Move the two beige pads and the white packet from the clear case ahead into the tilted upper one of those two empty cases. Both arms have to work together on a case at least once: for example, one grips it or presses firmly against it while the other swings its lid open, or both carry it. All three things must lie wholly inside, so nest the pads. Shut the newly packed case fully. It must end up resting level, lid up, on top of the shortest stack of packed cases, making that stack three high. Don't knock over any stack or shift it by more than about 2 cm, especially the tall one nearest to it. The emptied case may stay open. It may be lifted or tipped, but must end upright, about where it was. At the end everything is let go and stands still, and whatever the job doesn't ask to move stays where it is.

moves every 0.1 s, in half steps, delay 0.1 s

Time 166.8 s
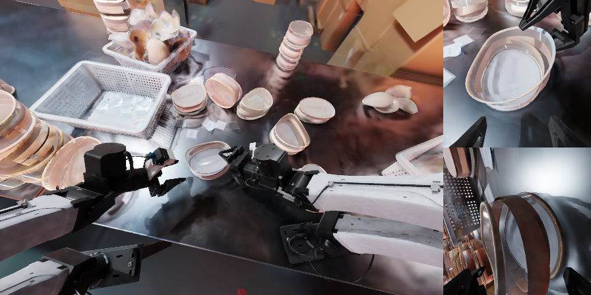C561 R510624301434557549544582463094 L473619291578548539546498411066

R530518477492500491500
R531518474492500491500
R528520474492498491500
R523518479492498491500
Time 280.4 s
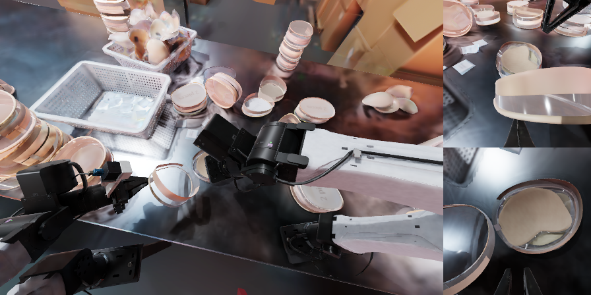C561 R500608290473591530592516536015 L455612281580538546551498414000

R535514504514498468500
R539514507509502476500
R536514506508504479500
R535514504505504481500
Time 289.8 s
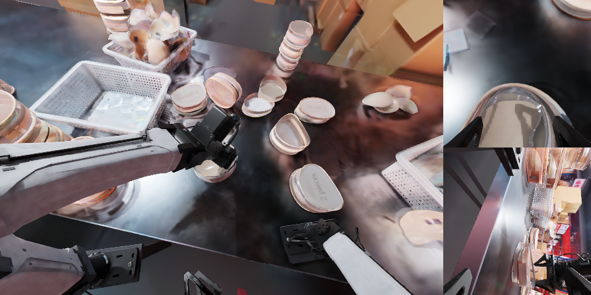C561 R488622226441529576480404521094 L510618311538583540579494439074

L462506488467442531500
L461504486467442531500
L467500504471456529500
L472498524474468527500
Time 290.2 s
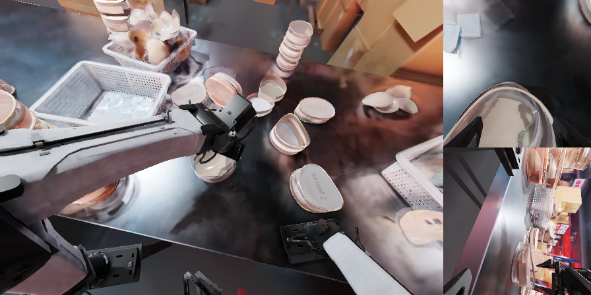C561 R488622226441529576480404521094 L512614313522591536592493461074

L475498541478480525500
L476502549481486523500
L472526547481490523500
L475550536480494521500
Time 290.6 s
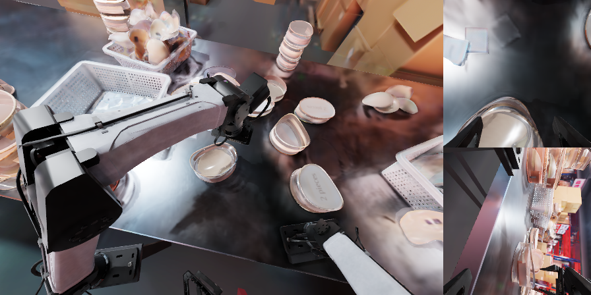C561 R488622226441529576480404521094 L516611324516593533595494470074

L476572514480498521500
L477578500481500519500
L476560491484502516500
L478544490491502512500
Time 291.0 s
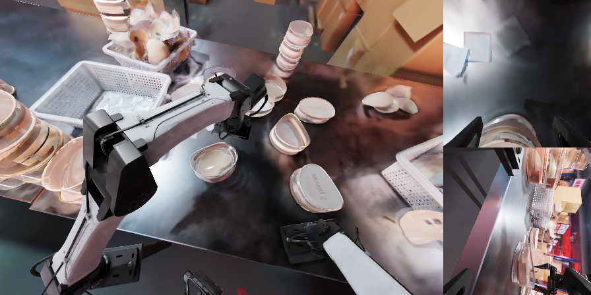C561 R488622226441529576480404521094 L516619329511595528596497472074

L478534490495502510500
L477536488496500509500
L477530488496500509500
L480520491497500507500
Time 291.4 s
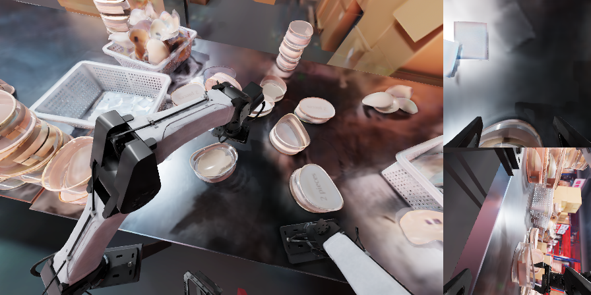C561 R488622226441529576480404521094 L515625328509596525596499471074

L482512494
L481516492
L479518489499500505500
L479514489499500505500
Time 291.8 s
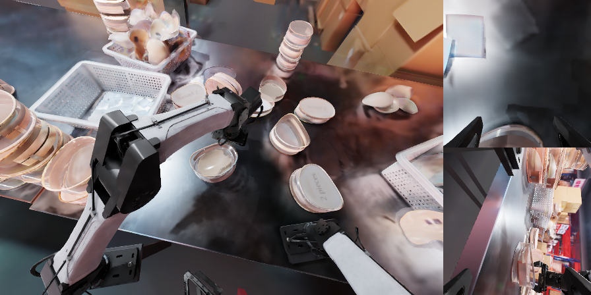C561 R488622226441529576480404521094 L515629328509596525596499471074

L480506491
L484494493
L485488495
L484486493
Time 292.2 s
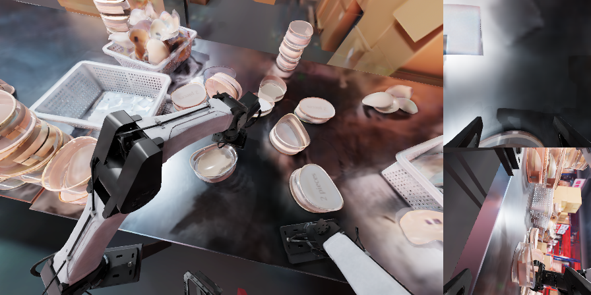C561 R488622226441529576480404521094 L515632328508597524596499471074

L481486492
L480486491
L483486491
L486482497
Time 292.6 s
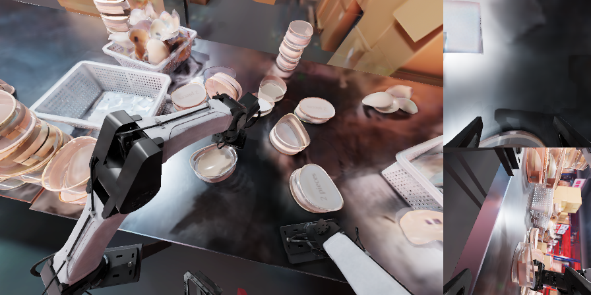C561 R488622226441529576480404521094 L514632327508597524596499471074

L490484499
L491492501
L493500500
L496506500
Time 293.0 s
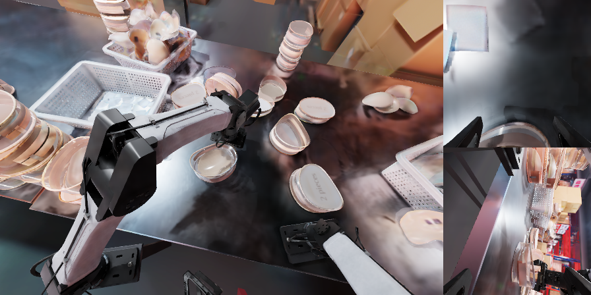C561 R488622226441529576480404521094 L513629327508597525596500471074

L497506499
L500506500
L500506500
L500506500
L500506500
L500504500
L500504500
L500506500
L500504500
L500504500
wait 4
L499504494
L494504487
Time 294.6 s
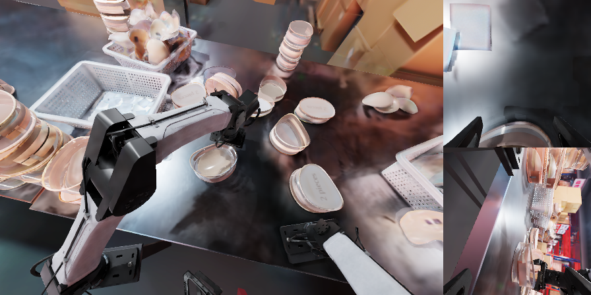C561 R488622226441529576480404521094 L513630327507597524596501471074

L493500481
L496484481
L491480473
L486480464502496499500
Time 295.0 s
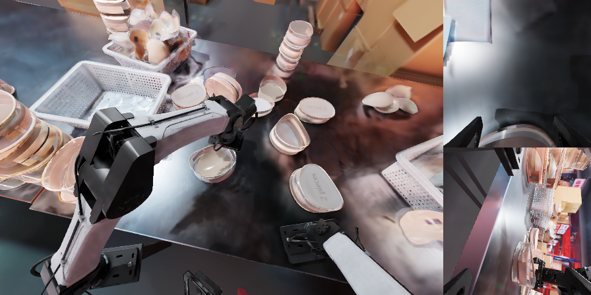C561 R488622226441529576480404521094 L511632325507597524596500472074

L479482450502494499500
L473482437502492499500
L470484423502490499500
L470486415502488499500
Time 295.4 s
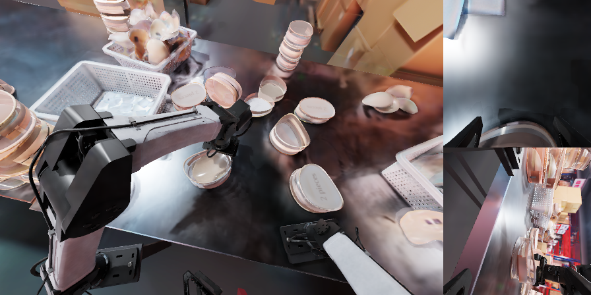C561 R488622226441529576480404521094 L506631318506597525596501474074

L481486434501490497500
L480490432501488497500
L477492427501488497500
L477494427498488497500
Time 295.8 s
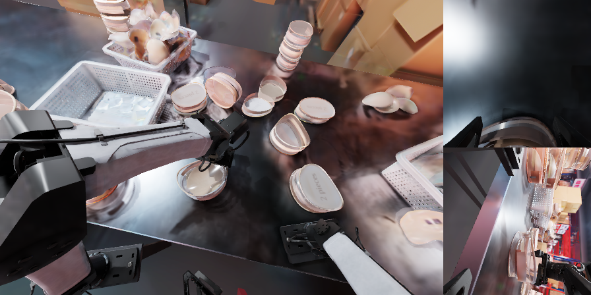C561 R488622226441529576480404521094 L500630307505596528598501478074

L475496417495488499500
L475498417495486499500
L477500423495488499500
L473502413494488501500
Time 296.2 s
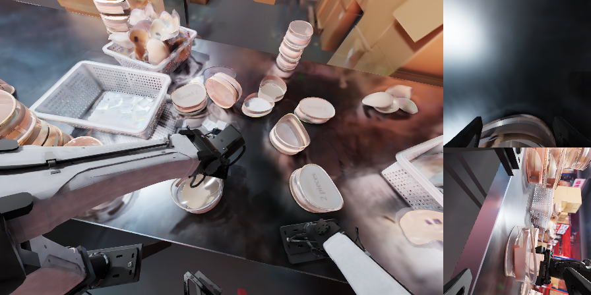C561 R488622226441529576480404521094 L497629297505596529598501481074

L473502416496486500500
L476502426494488501500
L477504430492488502500
L478506441492490502500
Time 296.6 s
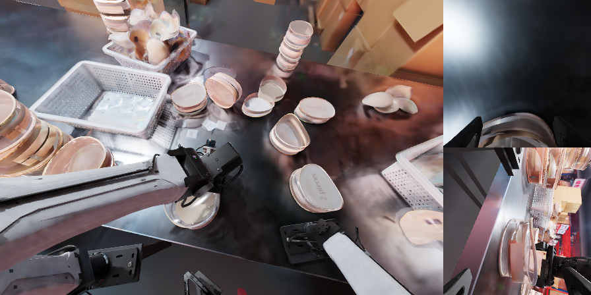C561 R488622226441529576480404521094 L494628288504595530599500485074

L476506440492490502500
L478508443490492503500
L481508449490492503500
L481508453490494503500
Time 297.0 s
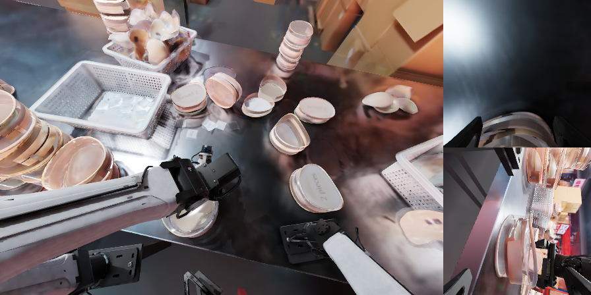C561 R488622226441529576480404521094 L492628283504595531599499488074

L481508453490494503500
L483508452489496504500
L484510454489496504500
L481510453489496504500
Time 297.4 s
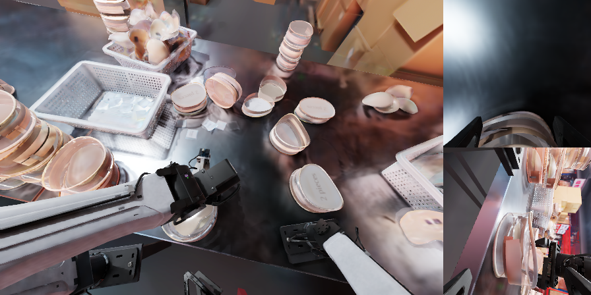C561 R488622226441529576480404521094 L491627280504595532599499490074

L482510455490496506500
L483510461487498506500
L485510467487498506500
L486510469487498506500
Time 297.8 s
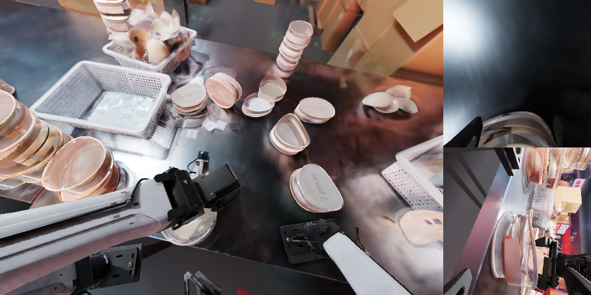C561 R488622226441529576480404521094 L491627278504594532600499490074

L486510469487498506500
L486510469487498506500
L487510471487498506500
L487510475490500506500
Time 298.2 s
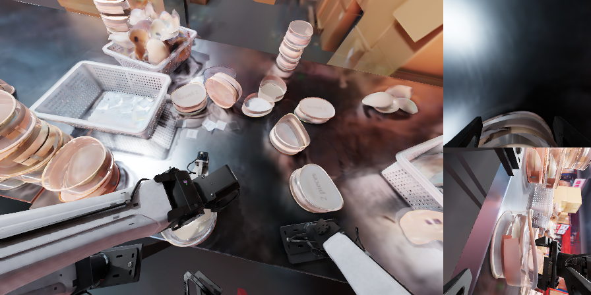C561 R488622226441529576480404521094 L490627277503595531600499491074

L489508481491500505500
L491508485493500504500
L493508488
L493508492
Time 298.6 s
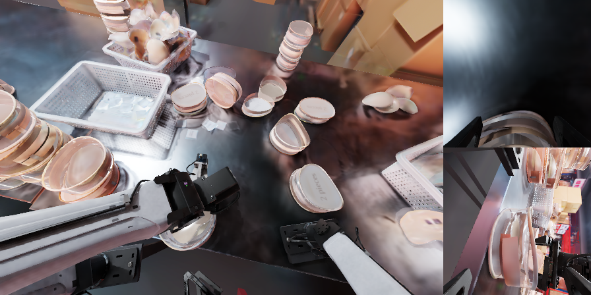C561 R488622226441529576480404521094 L490628275503596529600500492074

L494506494
L494506494
L490506487497498502500
L487506478497494502500
L482506471498490504500
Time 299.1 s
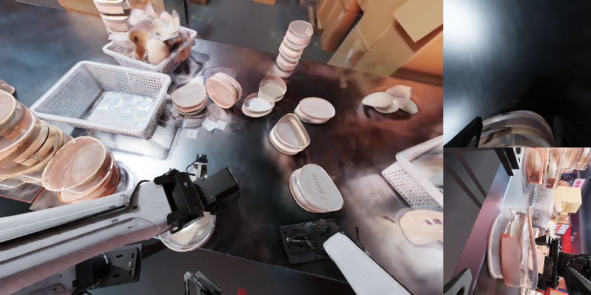C561 R488622226441529576480404521094 L489628275502596528600500493074

L481506469498488504500
L484506477499488503500
L486504485501488502500
L489504493501492502500
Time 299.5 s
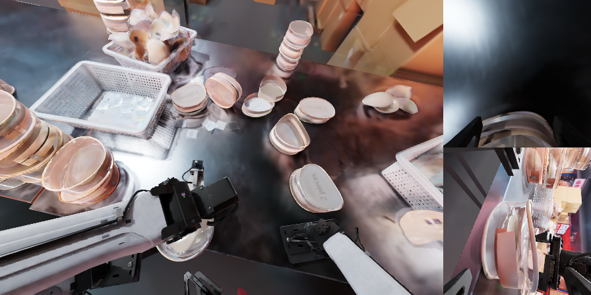C561 R488622226441529576480404521094 L488628270500596527600500497074

L492504498
L494502506
L497500514
L498500515
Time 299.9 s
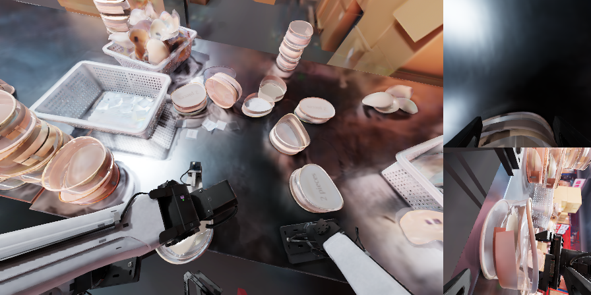C561 R488622226441529576480404521094 L487628269500596527600500500074

L498498520
L500496523
L501494525
L504494526
L505494527505502501500
L508494528507502500500
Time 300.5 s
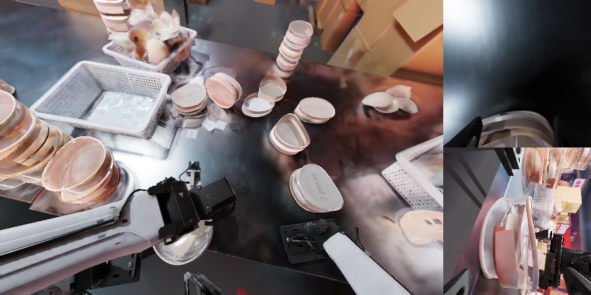C561 R488622226441529576480404521094 L486628269499597523600500501074

L509494530510502501500
L509494530510504501500
L509494530510504501500
L508494528510502501500
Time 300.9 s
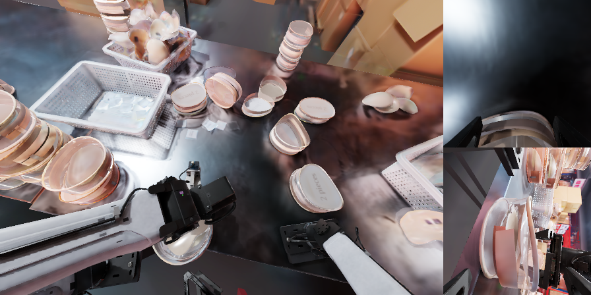C561 R488622226441529576480404521094 L486628269499597523600501501074

L510492524511502498500
L512492521510500497500
L512492516509500495500
L512494512506500494500
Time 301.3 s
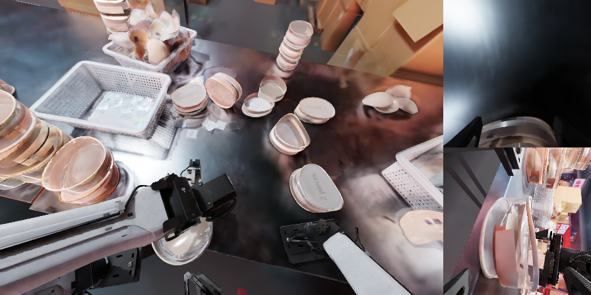C561 R488622226441529576480404521094 L486628271497597525600503499074

L510496508504500495500
L507496503
L505498501
hold
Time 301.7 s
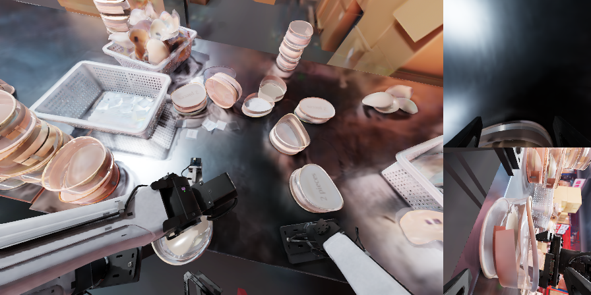C561 R488622226441529576480404521094 L487628272499596527600502499074

hold
L502482508
L501466518
R491506501500502500500 L498440524
R484510500500504500500 L488426523
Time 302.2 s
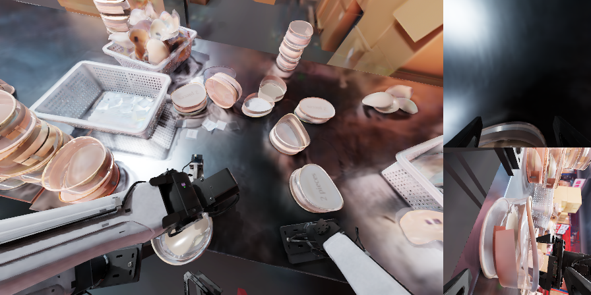C561 R488622226441529576480404521094 L489623276501596529600499501074

R484510500 L484442508496502505500
R485512502500506500500 L477434500496502505500
R486512504502506499500 L469430495494504506500
R483512503502506499500 L467420499494502506500
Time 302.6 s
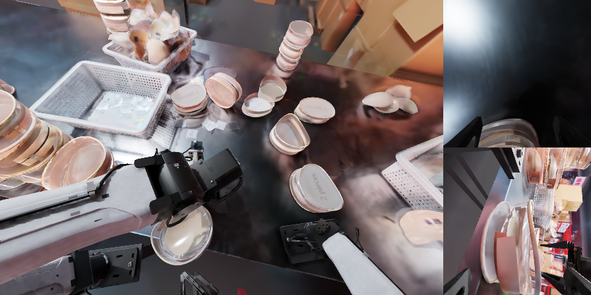C561 R485623226443529577482404522094 L488615279501596529600499501074

R485514507502506499500 L455416499
R485514507502506499500 L442422493496502505500
R485514507502506499500 L432430487496502505500
R484514505502506499500 L422440486496500505500
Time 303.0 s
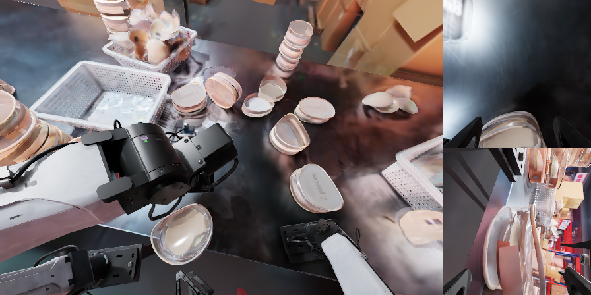C561 R483624226445529578483404523094 L483602282500595530600499502074

R487512506502506496500 L416448488498500504500
R485512507502506496500 L411454488500500504500
R491510505502504496500 L435472485
R495510510 L434476484499504505500
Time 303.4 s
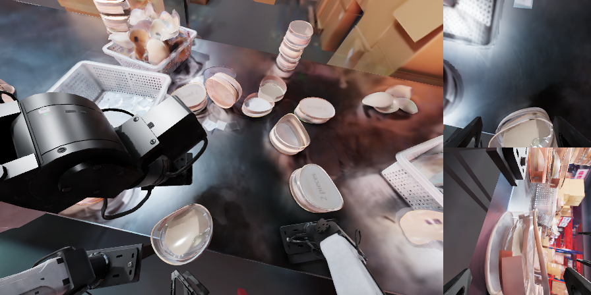C561 R480626226447529580484404524094 L470591283500594533600498505074

R495512515 L427482483497502507500
R491514517 L413476487497500507500
R495512515 L434482484
R497512514 L436482483498504504500
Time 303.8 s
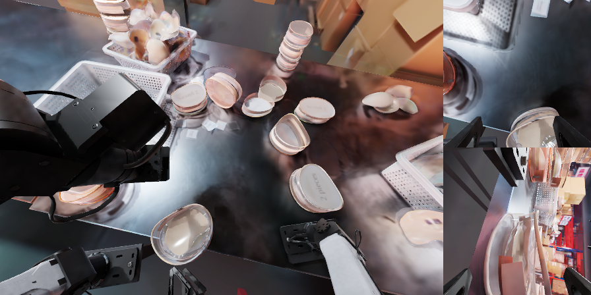C561 R479626228448529580484404524094 L461587283498594534600499508074

R496512512 L435480485498504504500
R493512516 L423474488499502503500
R494508513 L444480485
R491506512 L449478484498506501500
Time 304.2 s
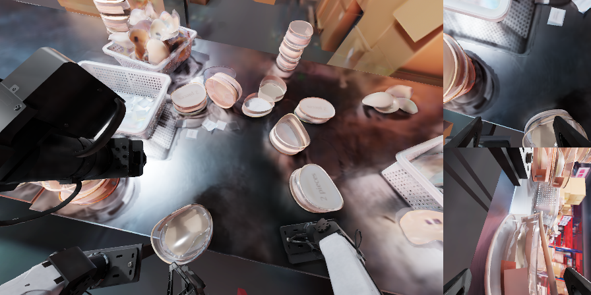C561 R478628230448529580483404523094 L447582283495593537599501512074

R491506512 L445472486498508501500
R492508514 L432464492502504499500
R494504513 L452468489501506497500
R491502512 L456470489501510497500
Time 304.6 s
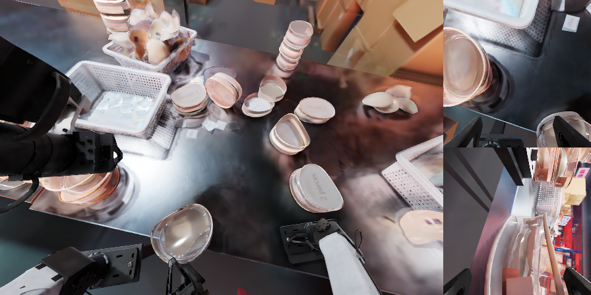C561 R477629231448529581482404523094 L438578284493592537599502514074

R489500513 L453470491501510497500
R489500516 L438464493502508496500
R490498511 L460472492502510496500
R489496509 L464470491502512496500
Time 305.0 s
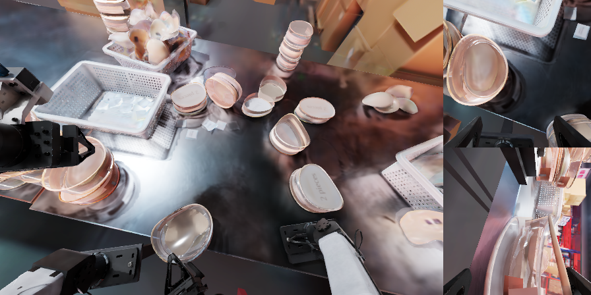C561 R476631234449529581481404522094 L427573284491592538598502517074

R487494510 L461470493502512496500
R488496514 L447464497504508495500
R489494513 L464474498502510496500
R489492509 L478482502501514495500
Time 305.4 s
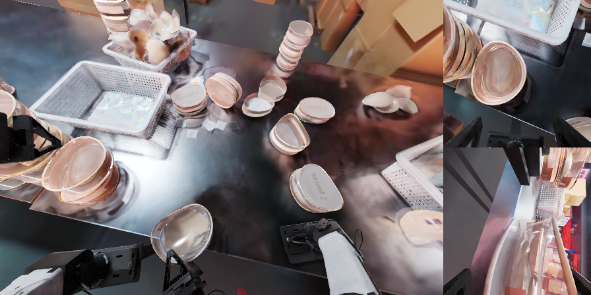C561 R475632236449529581480404522094 L416567283489591541598503520074

R489490504 L485486502501514495500
R491490505 L483484503503512493500
R492490507 L486484504503512493500
R492490507 L493486504503512493500
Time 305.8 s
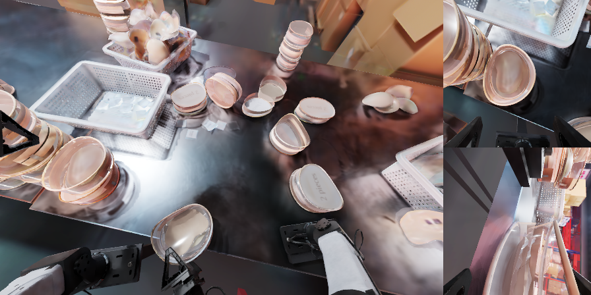C561 R474632236448529581480404522094 L410564283489591541598503519074

R491490505 L499490505503510493500
R493488504 L501492506503510493500
R495490503 L500492504503508493500
R496490505 L499490505503508493500
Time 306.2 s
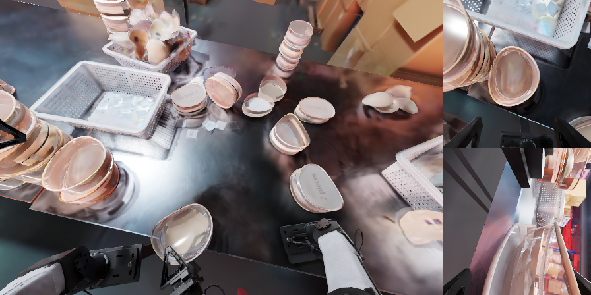C561 R474632237448529581480404522094 L407563283490590541598503518074

R496490505 L499490505503506493500
R496490505 L506494506503506493500
R495488503 L510496505503506493500
R497488502 L515498505503508493500
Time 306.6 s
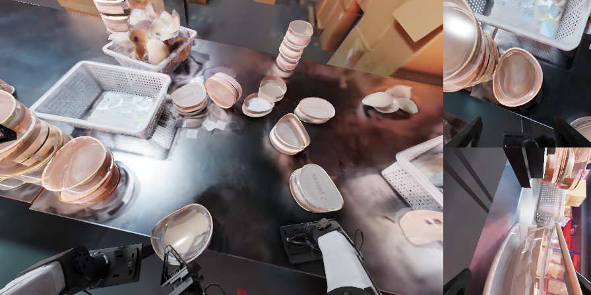C561 R473633237448529581480404522094 L405562283490590542598503518074

R497488502 L513498506505506492500
R497488502 L513498506505506492500
R497488502 L513498506505504492500
R497490499 L510498505504504495500
